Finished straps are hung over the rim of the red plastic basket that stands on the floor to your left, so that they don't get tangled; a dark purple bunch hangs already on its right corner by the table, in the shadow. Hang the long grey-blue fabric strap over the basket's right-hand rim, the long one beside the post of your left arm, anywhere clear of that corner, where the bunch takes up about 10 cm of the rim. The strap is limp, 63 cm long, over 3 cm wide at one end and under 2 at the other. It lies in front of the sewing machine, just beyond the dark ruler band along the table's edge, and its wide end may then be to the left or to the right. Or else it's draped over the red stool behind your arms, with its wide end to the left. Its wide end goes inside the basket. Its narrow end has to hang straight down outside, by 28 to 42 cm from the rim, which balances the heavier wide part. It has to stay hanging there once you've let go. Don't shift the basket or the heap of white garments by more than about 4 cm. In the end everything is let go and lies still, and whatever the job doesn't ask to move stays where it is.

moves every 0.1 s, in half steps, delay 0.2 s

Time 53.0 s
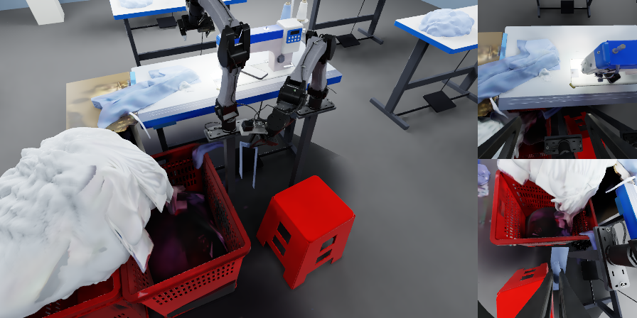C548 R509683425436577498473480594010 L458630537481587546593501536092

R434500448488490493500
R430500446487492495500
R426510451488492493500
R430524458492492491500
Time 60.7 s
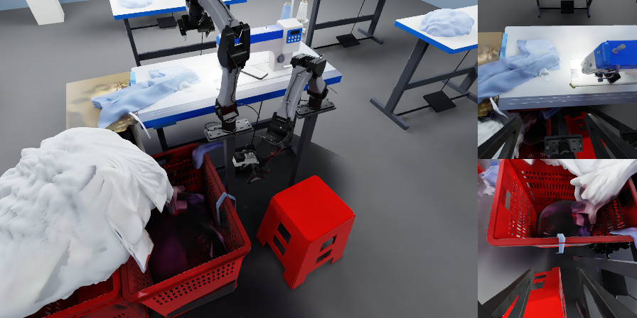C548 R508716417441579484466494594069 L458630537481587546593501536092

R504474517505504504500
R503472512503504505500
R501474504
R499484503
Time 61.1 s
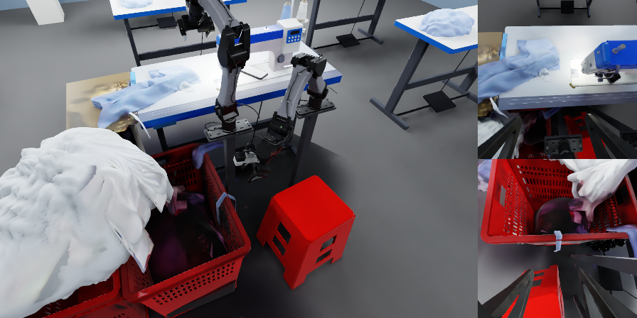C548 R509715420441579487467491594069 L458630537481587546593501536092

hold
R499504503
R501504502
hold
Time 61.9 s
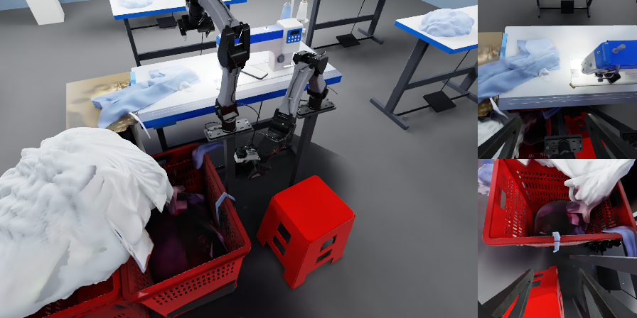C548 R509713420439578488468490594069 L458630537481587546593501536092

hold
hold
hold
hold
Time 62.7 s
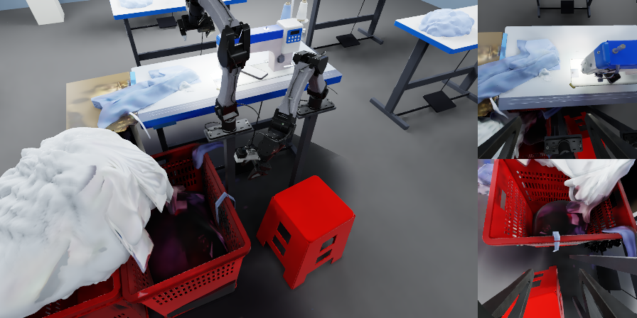C548 R509713420439578488468490594069 L458630537481587546593501536092

hold
hold
hold
hold
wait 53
done
